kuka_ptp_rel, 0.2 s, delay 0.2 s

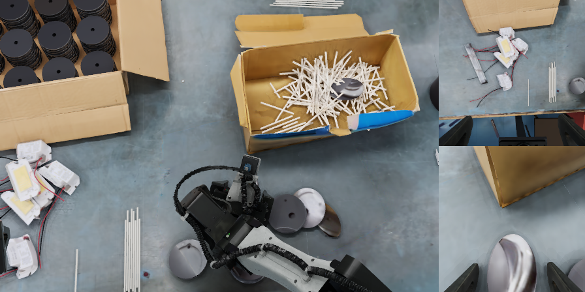R joints 47 126 79 -20 41 57, 395 -48 17, 67 -24 -70, -32 -95 2, 73. L joints 13 77 97 -85 6 12, 268 355 311, 44 -1 -90, 1 -100 2, 94. Camera 119 14 1071, 33 -1 -94, -4 -100 0

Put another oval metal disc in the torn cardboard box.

R: PTP_REL {A1 0.00, A2 0.00, A3 -0.10, A4 0.19, A5 0.02, A6 0.01}
R: GRIP(30.7)
